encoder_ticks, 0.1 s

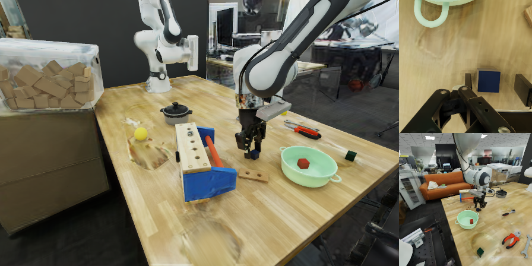R joints -3 40 13 -109 -9 137 11, 554 101 22, -21 -1 -98, -4 100 0, 57. Camera 217 594 426, 69 -53 -49, -61 -79 -1
2016,2507,2195,804,1941,3605,2178,57

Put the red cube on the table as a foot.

2013,2496,2197,795,1944,3603,2177,56
